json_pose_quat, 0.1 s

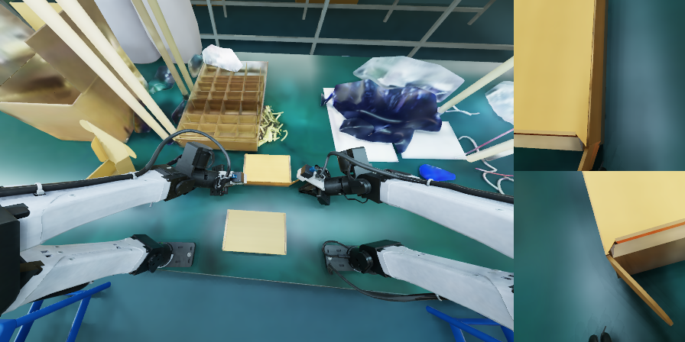R 215 -156 34, 10 68 -73, 95 -28 -13, 0. L 239 87 36, 15 -67 -73, -98 -1 -18, 0. Camera 66 4 554, 39 1 -92, 2 -100 -1
{"right": {"position": [0.215, -0.156, 0.034], "rotation": [0.267, -0.759, -0.538, -0.253], "gripper": 0.000}, "left": {"position": [0.239, 0.087, 0.036], "rotation": [0.190, 0.639, -0.676, 0.314], "gripper": 0.000}}

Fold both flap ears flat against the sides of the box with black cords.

{"right": {"position": [0.243, -0.153, 0.042], "rotation": [0.264, -0.752, -0.544, -0.264]}, "left": {"position": [0.248, 0.103, 0.039], "rotation": [0.192, 0.630, -0.684, 0.314]}}
